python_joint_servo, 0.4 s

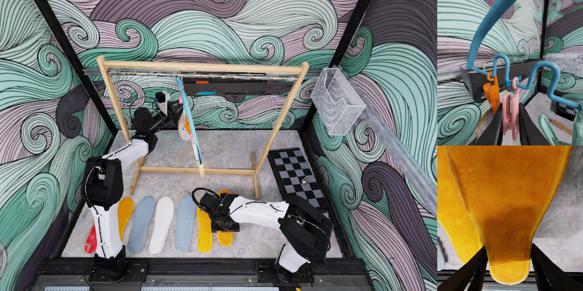R joints 57 91 51 -46 6 55, 155 -86 35, 12 1 -99, 4 -100 0, 60. L joints -10 121 92 42 34 -5, 576 96 338, 69 -70 20, -71 -70 -3, 21. Camera -129 -61 880, 65 0 -76, 0 -100 0
right.servo_j([1.000, 1.581, 0.885, -0.801, 0.097, 0.968])
right.gripper.move(0.060)
left.servo_j([-0.183, 2.112, 1.608, 0.734, 0.593, -0.095])
left.gripper.move(0.021)

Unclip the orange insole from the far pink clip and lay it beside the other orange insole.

right.servo_j([0.987, 1.603, 0.835, -0.777, 0.067, 0.976])
right.gripper.move(0.057)
left.servo_j([-0.184, 2.135, 1.639, 0.730, 0.609, -0.094])
left.gripper.move(0.019)
